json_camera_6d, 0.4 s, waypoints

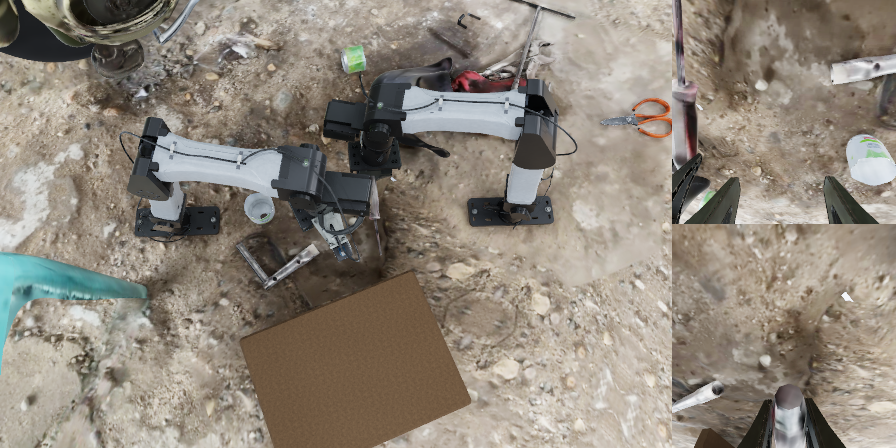R 74 -104 956, -2 39 92, 100 -6 5, 24. L -22 -32 891, 11 11 99, -90 44 5, 60. Camera 1026, -1 -26 -96
{"right": {"position": [0.074, -0.104, 0.956], "rotation": [-0.078, -0.921, 0.382, 0.997, -0.063, 0.053], "gripper": 0.024}, "left": {"position": [-0.022, -0.032, 0.891], "rotation": [0.430, 0.891, -0.144, -0.896, 0.441, 0.047], "gripper": 0.060}}

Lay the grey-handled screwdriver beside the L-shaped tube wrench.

{"right": {"position": [0.023, -0.100, 1.000], "rotation": [-0.062, -0.901, 0.430, 0.998, -0.066, 0.005], "gripper": 0.000}, "left": {"position": [0.020, -0.035, 0.947], "rotation": [0.072, 0.997, 0.022, -0.997, 0.073, -0.029], "gripper": 0.062}}
